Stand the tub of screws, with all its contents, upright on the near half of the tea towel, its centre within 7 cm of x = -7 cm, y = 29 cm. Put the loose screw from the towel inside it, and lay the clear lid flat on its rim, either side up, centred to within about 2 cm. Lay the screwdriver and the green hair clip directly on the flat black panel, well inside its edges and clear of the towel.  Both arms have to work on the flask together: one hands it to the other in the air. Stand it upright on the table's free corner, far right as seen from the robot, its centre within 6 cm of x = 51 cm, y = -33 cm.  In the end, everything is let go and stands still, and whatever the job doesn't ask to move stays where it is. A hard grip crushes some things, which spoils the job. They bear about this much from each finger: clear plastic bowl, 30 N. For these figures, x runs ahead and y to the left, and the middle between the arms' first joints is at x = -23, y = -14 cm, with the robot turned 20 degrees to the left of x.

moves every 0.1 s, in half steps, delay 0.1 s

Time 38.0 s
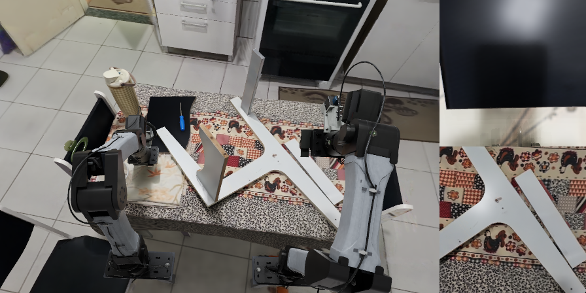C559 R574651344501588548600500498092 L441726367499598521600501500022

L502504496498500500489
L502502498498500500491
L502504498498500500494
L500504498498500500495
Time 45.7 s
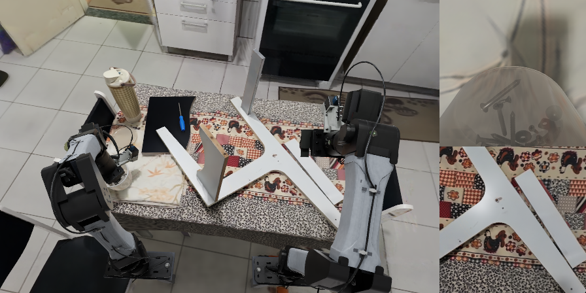C559 R574651344501588548600500498092 L415720346502600498571497430015

L484364540517500506500
L486402556518502502500
L488438574520504500500
L491466585521504494508
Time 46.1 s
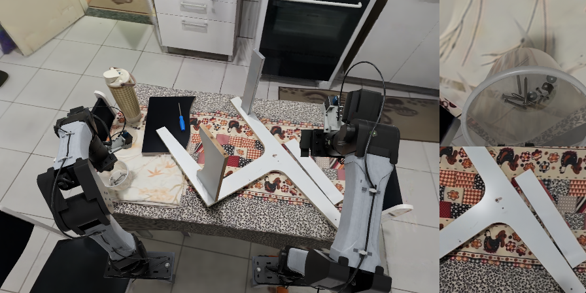C559 R574651344501588548600500498092 L413703352500600503571503430015

L497484587517506490508
L499490587517508488500
L499484587519508488500
L501484564515506490500
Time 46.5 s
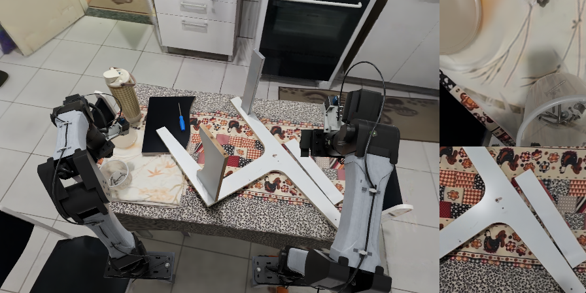C559 R574651344501588548600500498092 L411702362502599510571505430022

L502484560515506492500
L502486558513506493500
L502486558513506493500
L503488550512506495500
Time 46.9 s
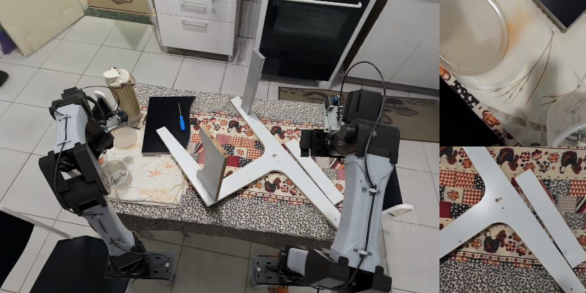C559 R574651344501588548600500498092 L410701371506599516570507429022

L506492542509506493500
L508494537509506493500
L510496535507506493500
L509496533507506493500
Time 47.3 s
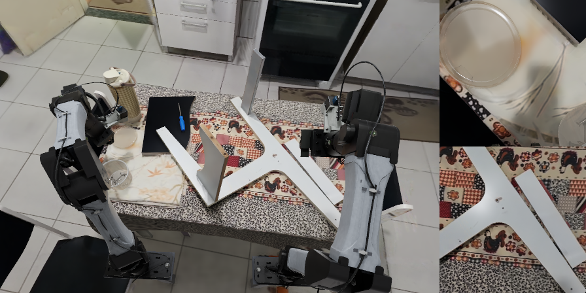C559 R574651344501588548600500498092 L409701376509598519570507429022

L507496533508506495500
L509496533508506495500
L509496529506506495500
L509492525506504495500
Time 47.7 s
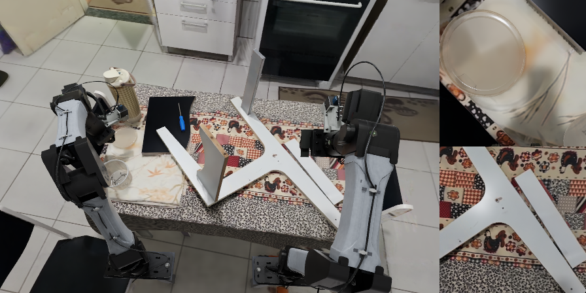C559 R574651344501588548600500498092 L409703379511597519569506428022

L508490519506504497500
L508490515506504497500
L508490515506504497500
L508490515504504498500
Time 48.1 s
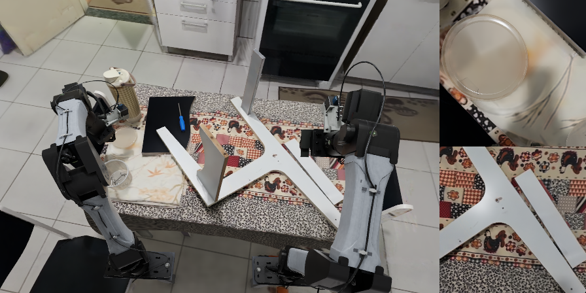C559 R574651344501588548600500498092 L410703380512597520569506428022

L507492513
L507496505
hold
hold
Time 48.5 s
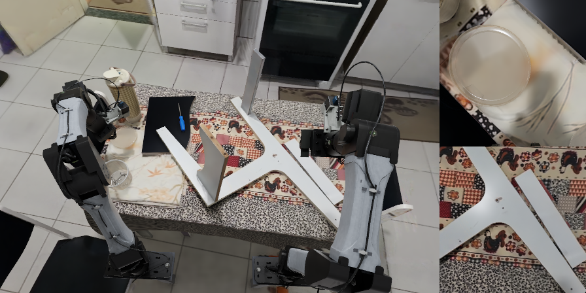C559 R574651344501588548600500498092 L410702382513597522568507427022

hold
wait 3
L503516506500512502500
L505532512498522502500
L511558513494536501500
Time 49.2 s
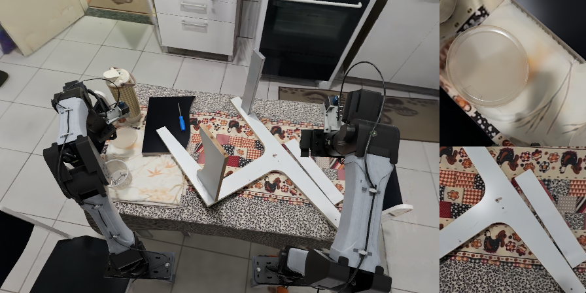C559 R574651344501588548600500498092 L411702382514597521567507426022

L518574514492544501500
L513552509496534500500
L512546501496528498500
L510536497496522498500
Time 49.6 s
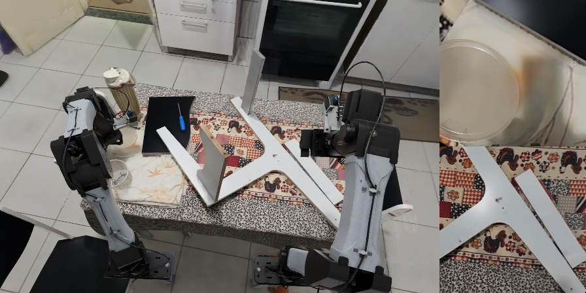C559 R574651344501588548600500498092 L413713383518598512553501415022

L511544493494520499500
L513544491494518499500
L513538491494516499500
L511532487494512499500
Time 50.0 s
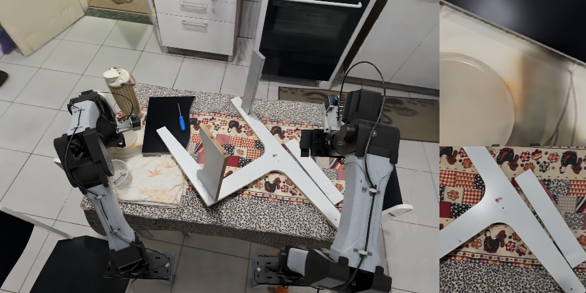C559 R574651344501588548600500498092 L415718382520598508543499410022

L507532491496508498500
L506530495
L506530497498502500500
L506532499
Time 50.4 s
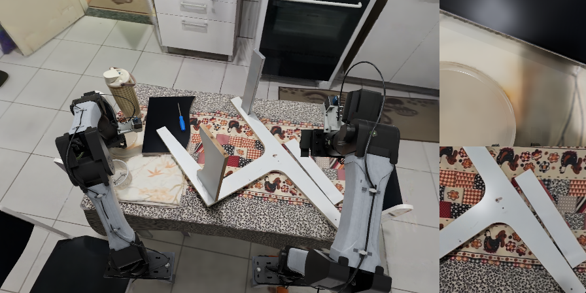C559 R574651344501588548600500498092 L415721383520598508540499408022

L506530497498502500500
L506528497
L505522493
L505520489
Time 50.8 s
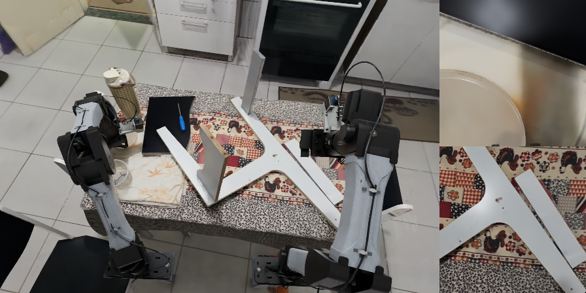C559 R574651344501588548600500498092 L415723385520598509539500408022

L505518489
L505516489
L503516490
L503516490
L503514490
L503510492
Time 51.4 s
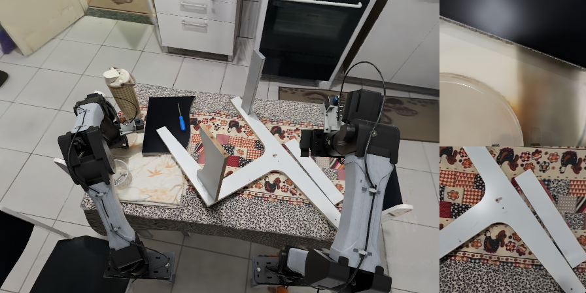C559 R574651344501588548600500498092 L416724384520598508539499408022

L502506496
hold
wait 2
L500500498500500500495
L500500498500500500495
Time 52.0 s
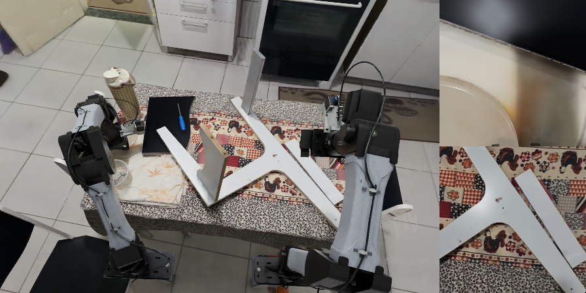C559 R574651344501588548600500498092 L416725384520598507539499408022

L500500498500500500492
L500500496498500500492
L501500494498500500493
L500500496500500500495
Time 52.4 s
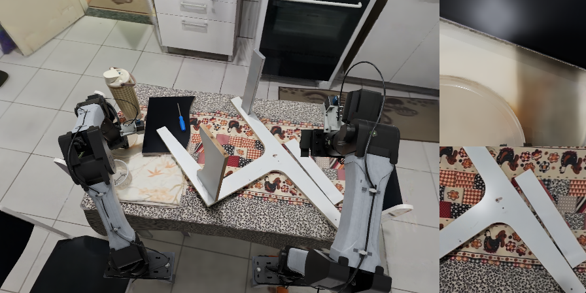C559 R574651344501588548600500498092 L416725384520598508539500408012

L500500498500500500495
L500498498500500500495
L498498500500498500495
hold
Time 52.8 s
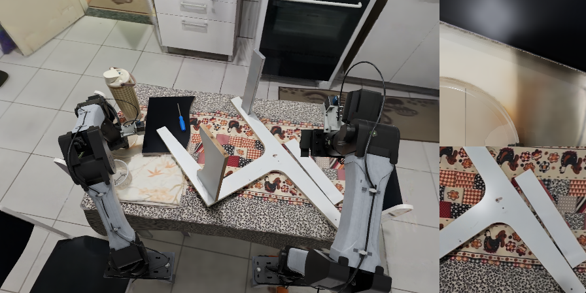C559 R574651344501588548600500498092 L416726383520598507539499408002

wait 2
L495452507508498503506
L493406515517500506500
L495384507517500506500
L494368505517500506500
L493392509515498507500
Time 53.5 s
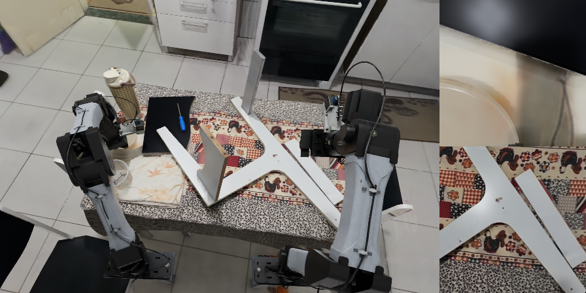C559 R574651344501588548600500498092 L417719381521598506539497408002

L493426509513500505500
L496454504506500503500
L498462500504500502500
L496462502504500504500
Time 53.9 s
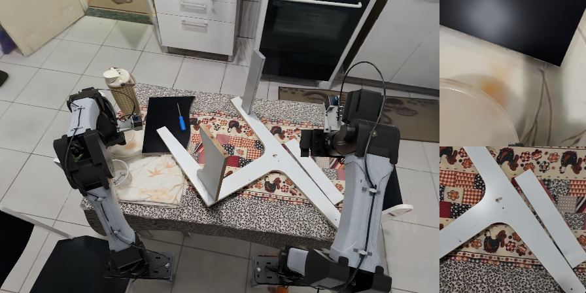C559 R574651344501588548600500498092 L418713379521598505539496408002

L493462509508500503500
L491462513511500505500
L492462517511500505500
L492462517511500505500
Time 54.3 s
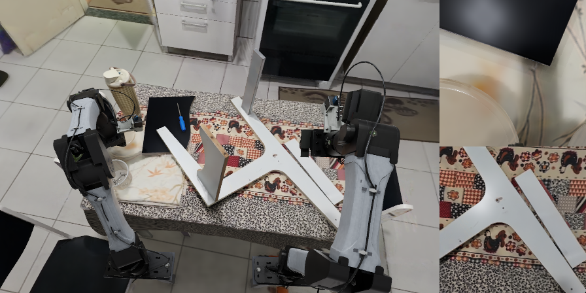C559 R574651344501588548600500498092 L418713378522598503538494408002

L492462517513500505500
L490464517513498505500
L493468515511500505500
L495472511508500503500
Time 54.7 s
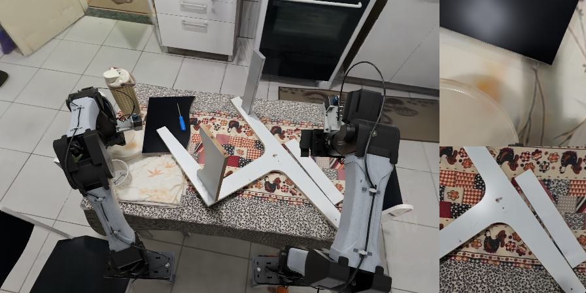C559 R574651344501588548600500498092 L418712378521598504538495408002

L497482506506500503500
L498492502
hold
L500504498
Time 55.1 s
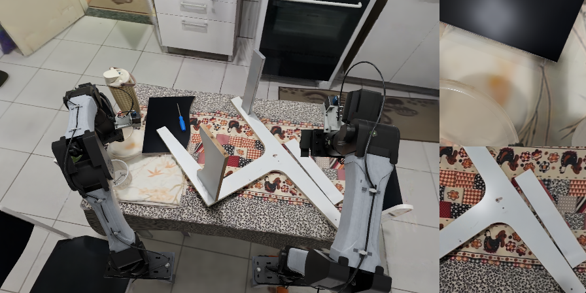C559 R574651344501588548600500498092 L417708380520598508539500408002

L500504498
L500504498
L502504498
L502504498
L502504498
L500504498
L500504498
L502504498
L505482473502492500500
L509460447506484501500
L511450431506478501500
L509452427506472501500
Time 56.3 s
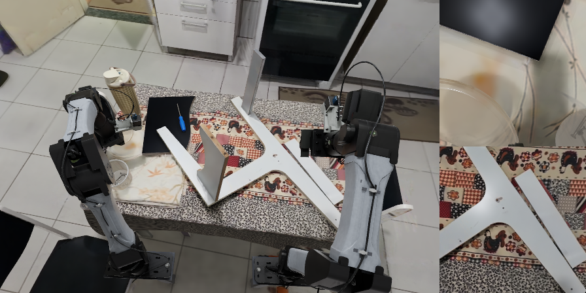C559 R574651344501588548600500498092 L419705374519598509541500409002

L504474423502470500500
L506492419498468498500
L506498419498468498500
L506498419498468498500
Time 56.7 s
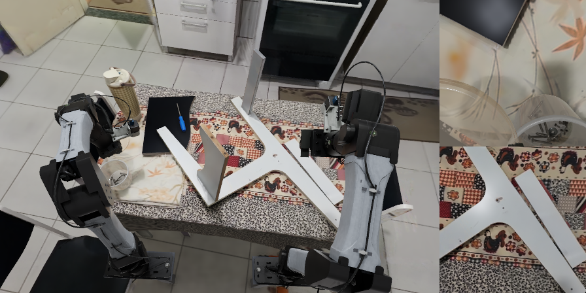C559 R574651344501588548600500498092 L421699363517598514551503414002

L506502419500468498500
L506506419500466498500
L507520427494472497500
L506530441491476495500
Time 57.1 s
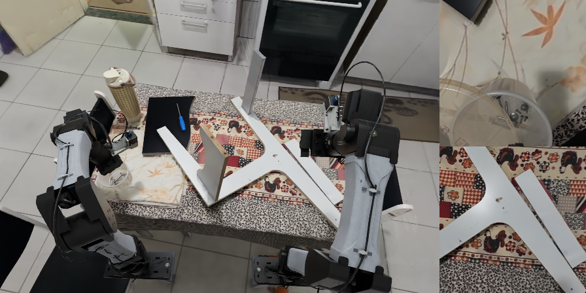C559 R574651344501588548600500498092 L424698347515597517564503423002

L505538455489482495500
L504536461489484495500
L503528470492488497500
L499522474494488497500
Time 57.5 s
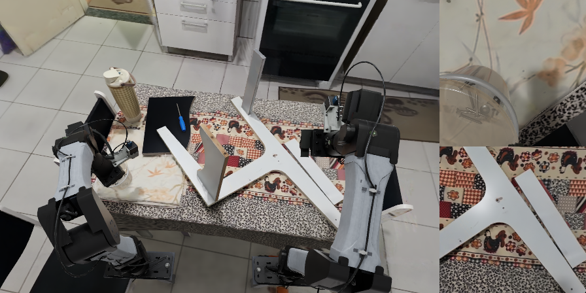C559 R574651344501588548600500498092 L425702340516598513570498429002

L498516482496492498500
L495516492498492500500
L492520501502494500500
L492522501
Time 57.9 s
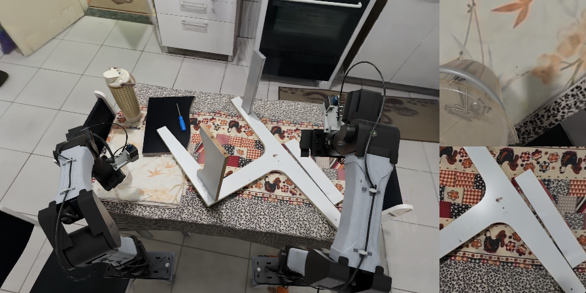C559 R574651344501588548600500498092 L426704338516598513572498431002

L492524501500496500500
L494524501502496500500
L496520498
L497516494
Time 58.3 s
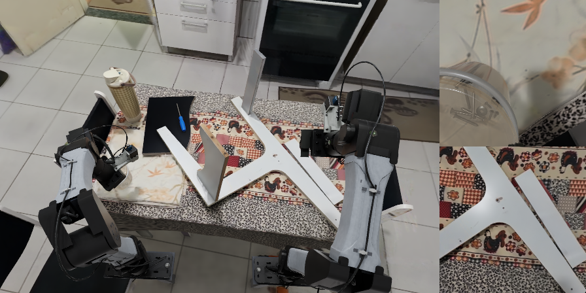C559 R574651344501588548600500498092 L425706339514598516572500431002

L498510496
L498510496
L498510496
L498508496
L498506498
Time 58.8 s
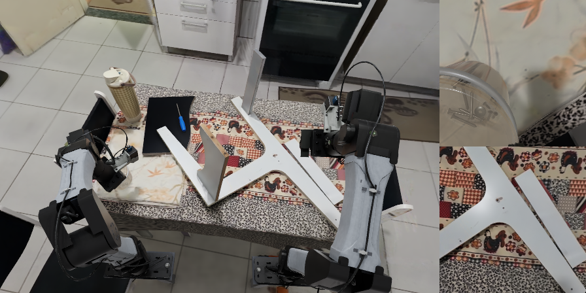C559 R574651344501588548600500498092 L424707339514598516573500431002

L500506498
L500506500
L502504500
hold
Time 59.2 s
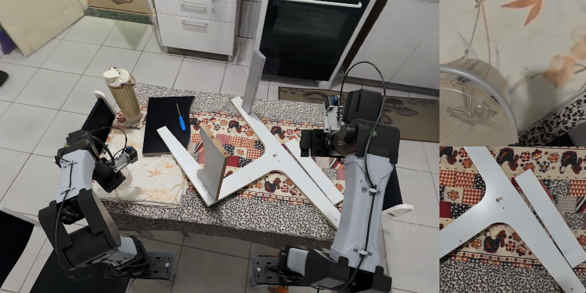C559 R574651344501588548600500498092 L424708338514598515574500432002

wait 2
L505504506
L509504509
L509502509
L507502507
L507502505500502500522
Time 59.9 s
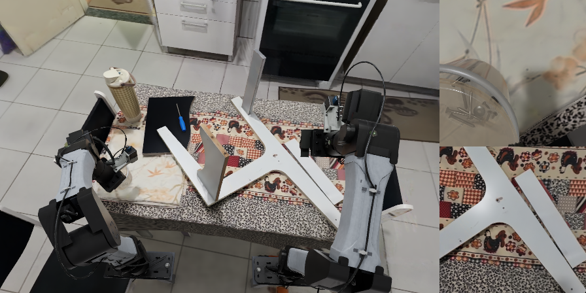C559 R574651344501588548600500498092 L424708339514598515575499433002

L507502505500502500522
L504502504500502500513
hold
hold
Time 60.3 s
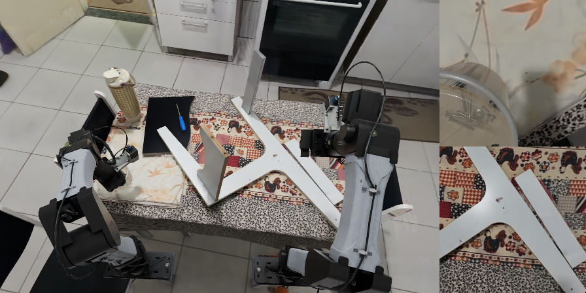C559 R574651344501588548600500498092 L425708339515598515574499433023

hold
L501464506504498502500
L501430512510496503500
L500430536522486502500
L496442559536476502500
L501462564540468498500
L508474559537466492500
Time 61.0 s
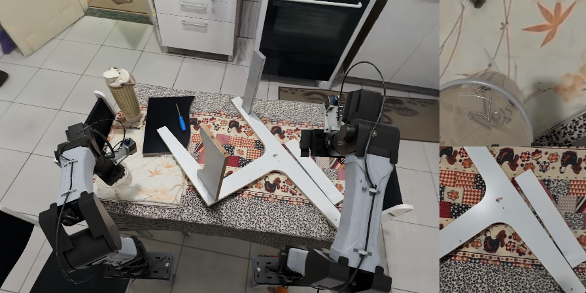C559 R574651344501588548600500498092 L424702346511596527578508438023

L515490549533464487500
L515496547531464485500
L515496545531462485540
L513496545531462485540
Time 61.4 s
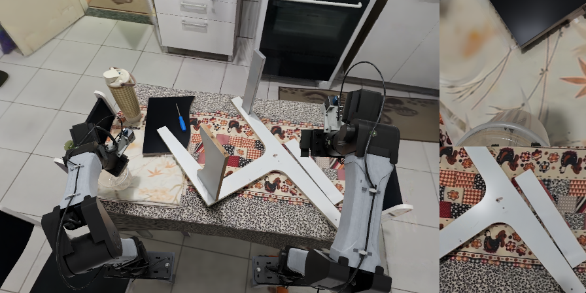C559 R574651344501588548600500498092 L425702357507588547587517454033

L510492543531462485540
L509492543531460487529
L505490544531460489518
L498492542529458489500
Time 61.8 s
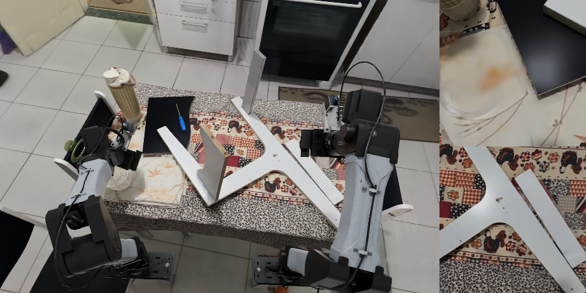C559 R574651344501588548600500498092 L427703368503576565594519472089

L492496541529456489500
L490504541527456489500
L488514539525456489500
L486514540525454489500
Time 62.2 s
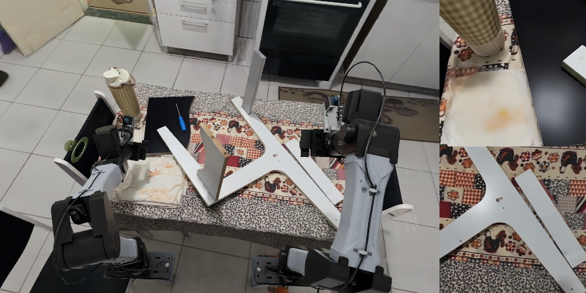C559 R574651344501588548600500498092 L429701378495560580598518492091

L483504546527454491500
L479496550529454491500
L477490553531454491500
L475488549529456491500
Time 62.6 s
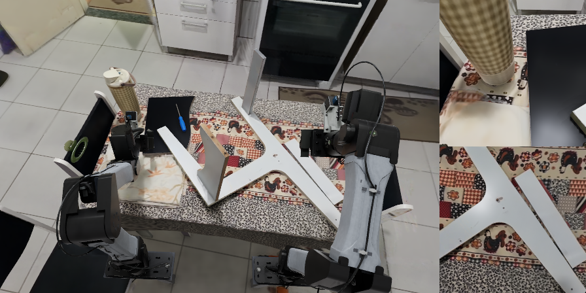C559 R574651344501588548600500498092 L431701387485547587599514509091

L474482539523462494500
L474474539524464496500
L476468539526466497500
L477474535524470498500
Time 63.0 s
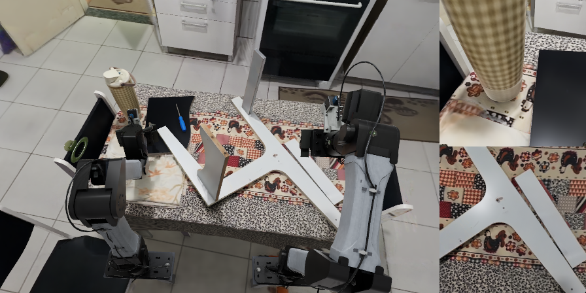C559 R574651344501588548600500498092 L430703395472535589596507527091

L477480527518474498500
L478484518514476499500
L481486514512480499500
L483488510510482501500
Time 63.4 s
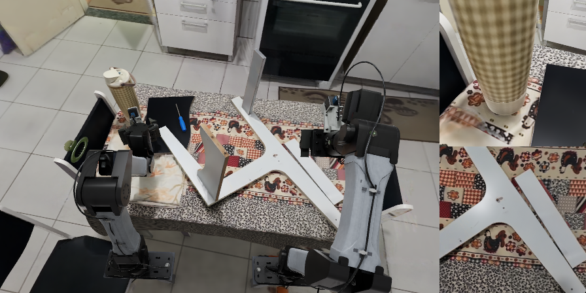C559 R574651344501588548600500498092 L430704399465530589593503536091

L483490510510482501500
L483490510510482501500
L485486510508486501500
L485480508506488501500
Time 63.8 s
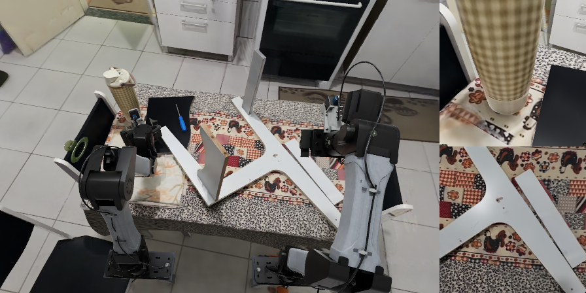C559 R574651344501588548600500498092 L430706399461528588592502540091

L485474508506490501500
L487474509506492501500
L487474509506492501500
L487476507506492501500
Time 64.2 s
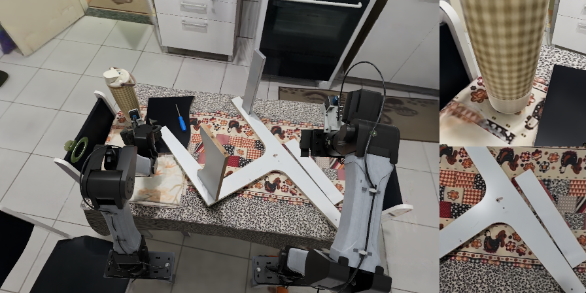C559 R574651344501588548600500498092 L429706399459528587591501542091

L488482505504494502500
L492488501
L494490501
L496492500
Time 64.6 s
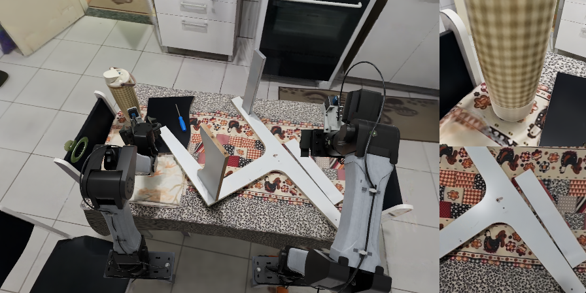C559 R574651344501588548600500498092 L428704400457526587590501544091

L498492500
L500492502
L500492502
L500492500
L500494500
L502494500
L502494500
L500496500
hold
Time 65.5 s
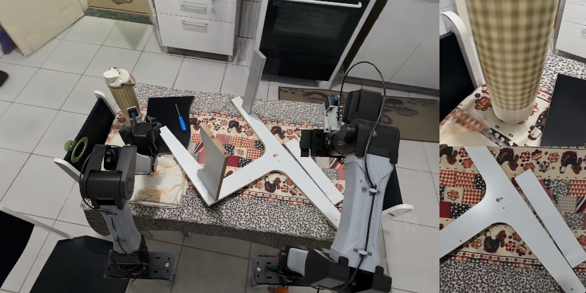C559 R574651344501588548600500498092 L428703400457526586590501544091

hold
hold
L494490521513500505500
L486480544525500507500
L476500557530500515500
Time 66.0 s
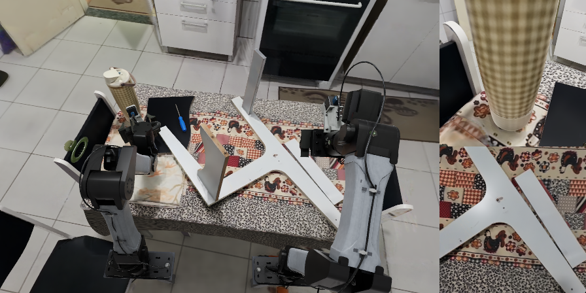C559 R574651344501588548600500498092 L428701401457522587590499544091

L465542554522500520500
L459564548514498523500
L461562552512500521500
L467548554504502518500
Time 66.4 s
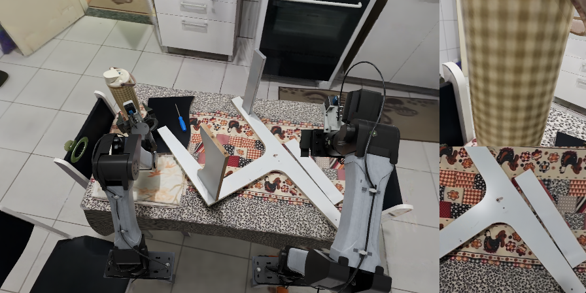C559 R574651344501588548600500498092 L423697412454494589589494546091

L473540549495504513500
L478532540493504509500
L485534532492504505500
L488548523488504503500
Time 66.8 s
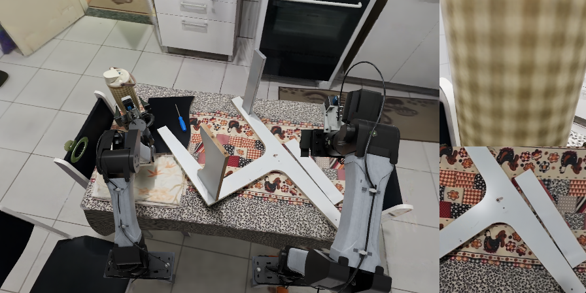C559 R574651344501588548600500498092 L418697419454488588589496546091

L488556517486504503500
L488556515486504503500
L487556513486502503500
L487554513486502503500
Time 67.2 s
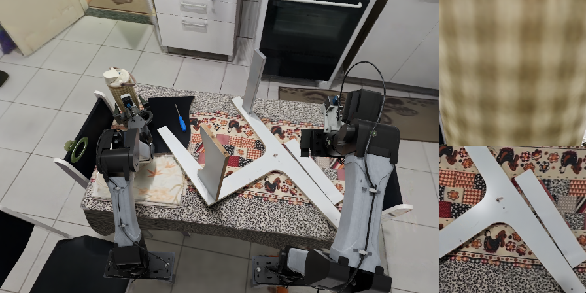C559 R574651344501588548600500498092 L417698422454489588589497546091

L489556513486502503500
L487554513488502501500
L491552507488502501500
L492548505488504501500
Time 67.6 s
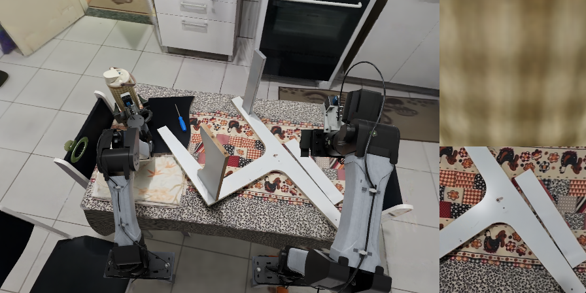C559 R574651344501588548600500498092 L416700424454490588589498546091

L494546503490504501500
L494544501490502503500
L496542500492502503500
L496544500492502503500
